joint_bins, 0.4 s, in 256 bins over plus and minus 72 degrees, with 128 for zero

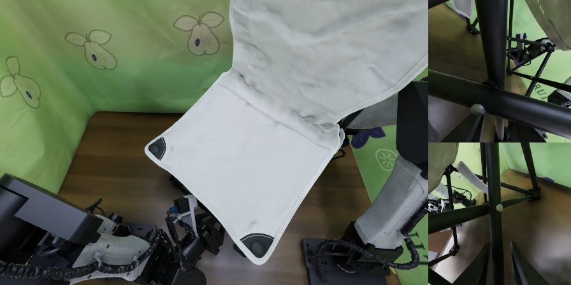R joints 0 117 57 -41 -74 -65, 289 -137 68, -6 96 -28, 81 -11 -57, 33. L joints -108 96 13 45 -67 -84, 72 21 73, 78 -57 -24, -26 -65 72, 33. Camera -27 8 620, 50 8 -86, 8 -100 -4

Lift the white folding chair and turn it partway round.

128 128 128 127 128 127 41 128 127 128 127 129 127 41
